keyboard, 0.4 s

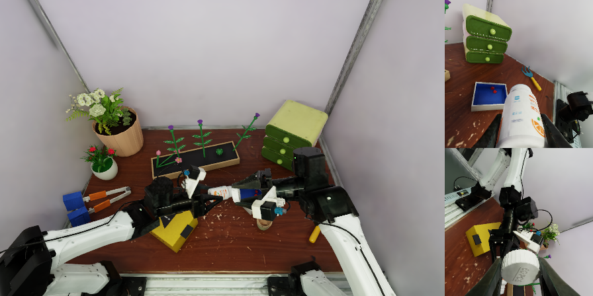R 32 521 276, -98 22 2, -16 -78 61, 40. L -32 653 344, 92 23 33, 40 -39 -83, 42. Camera 877, -1 77 64, 100 2 0

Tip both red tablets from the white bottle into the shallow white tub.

R> x11 L> a23 r29 s20 i6 e5 l7 x11
